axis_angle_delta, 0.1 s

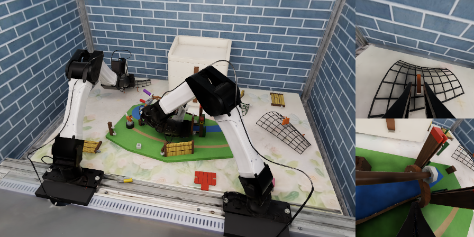R 298 -46 37, 65 -43 -63, -27 -90 33, 0. L 627 330 50, 89 7 -44, 15 -98 16, 24. Camera -467 -153 704, 77 15 -62, 20 -98 0

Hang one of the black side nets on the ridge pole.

right position: 0.0 0.0 0.0
left position: 0.4 0.0 0.4; rotation: -0.05 -0.89 0.45 0.6; gripper: 2.4
